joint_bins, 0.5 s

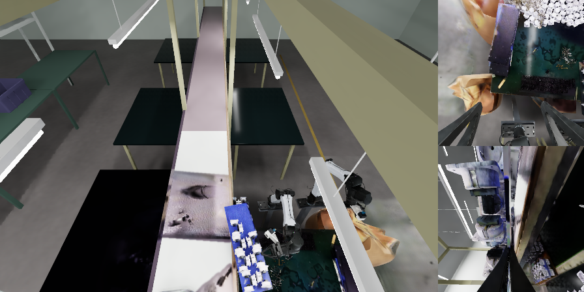R joints -7 112 99 12 77 87, 461 -386 457, 10 -99 -1, -8 1 -100, 3. L joints 14 77 99 -84 7 12, 275 205 410, 48 -1 -88, -1 -100 0, 95. Camera 825 -648 1657, -70 5 -71, 8 100 0

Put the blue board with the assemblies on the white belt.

119 139 143 126 137 126 0 128 128 128 128 128 128 255
